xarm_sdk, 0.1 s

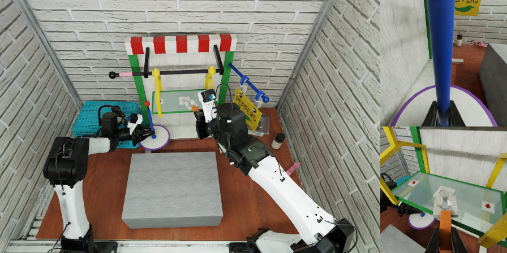R 358 -89 382, 83 47 -30, 49 -87 0, 14. L 462 115 140, 24 -96 -13, -97 -25 3, 12. Camera -115 -57 903, 62 0 -78, 0 -100 1
right.set_servo_cartesian([357.8, -88.7, 381.8, -179.5, -72.6, 29.0])
right.set_gripper_position(129)
left.set_servo_cartesian([461.9, 114.9, 140.5, 167.6, -82.1, -63.4])
left.set_gripper_position(111)

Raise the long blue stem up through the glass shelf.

right.set_servo_cartesian([357.6, -88.8, 382.1, -179.5, -72.5, 28.8])
right.set_gripper_position(0)
left.set_servo_cartesian([461.3, 81.1, 135.4, 185.8, -82.7, -87.7])
left.set_gripper_position(0)
